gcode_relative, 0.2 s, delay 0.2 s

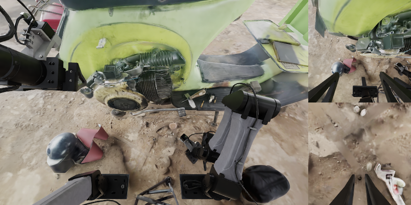R 153 -208 16, 22 21 -95, 64 -77 -2, 25. L 272 256 505, 48 1 -88, 0 -100 -1, 92. Camera 61 7 747, 51 -1 -86, 0 -100 1

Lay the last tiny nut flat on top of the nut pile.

T1 G91 G1 X0.0 Y0.0 Z0.0 A0.1 B-0.1 C0.0 S2.3
